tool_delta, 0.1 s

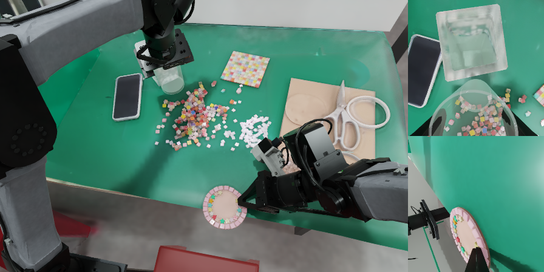R 30 544 142, -77 64 1, 64 77 3, 0. L -136 452 451, -16 91 39, 93 0 38, 69. Camera 566, -9 87 48, 100 10 0

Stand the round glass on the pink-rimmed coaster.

R496508501496499504501 L473499484497500509489
